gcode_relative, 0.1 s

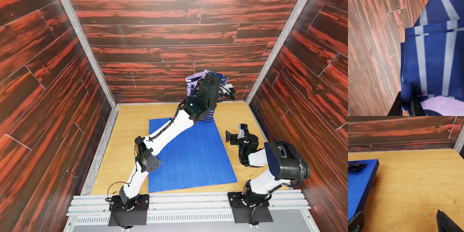R 370 -322 102, 96 6 -29, 4 -100 -7, 92. L 419 -101 501, 98 -19 6, 11 22 -97, 12. Camera -147 73 867, 66 -1 -75, -2 -100 -1

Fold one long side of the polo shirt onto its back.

T2 G91 G1 X0.0 Y0.0 Z0.0 A0.0 B0.0 C0.0 S0.0
